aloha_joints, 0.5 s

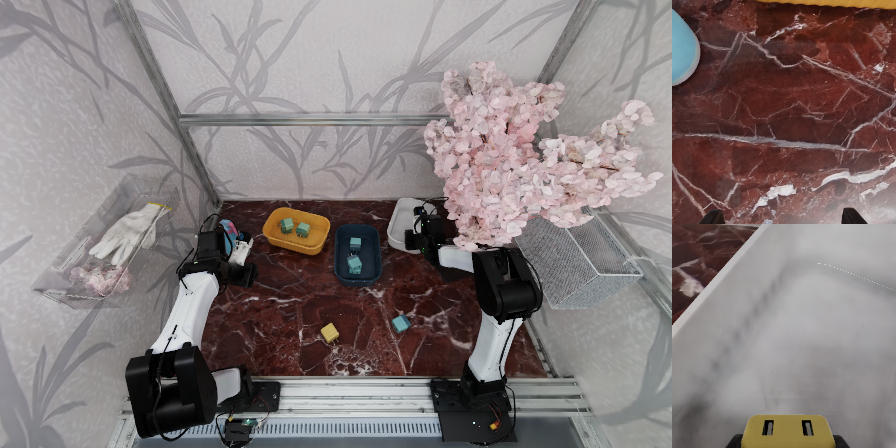R joints 9 113 62 12 3 1, 509 -232 68, 78 8 -62, 10 -99 1, 41. L joints 11 72 53 -42 13 21, 306 324 144, 49 -12 -86, -24 -97 0, 56. Camera -113 56 879, 64 0 -77, 0 -100 0
[0.194, 1.265, 0.922, -0.729, 0.222, 0.370, 0.60, 0.160, 1.975, 1.089, 0.212, 0.045, 0.023, 0.45]

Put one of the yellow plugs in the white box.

[0.194, 1.265, 0.922, -0.729, 0.222, 0.370, 0.59, 0.163, 1.991, 1.106, 0.249, 0.045, 0.028, 0.31]
